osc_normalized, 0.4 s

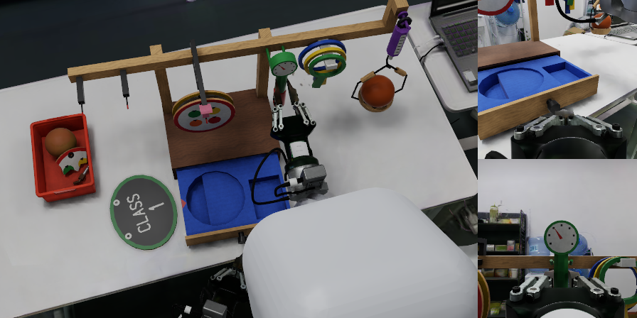R 601 -188 277, 98 -7 17, -7 -100 -1, 22. L 336 -34 50, 74 -52 -42, -57 -82 0, 0. Camera -31 79 1314, 42 -12 -90, -27 -96 0

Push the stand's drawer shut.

[0.016, 0.006, -0.019, -0.020, -0.016, -0.010, 1.00, -0.002, 0.003, -0.004, 0.000, 0.000, 0.002, 1.00]
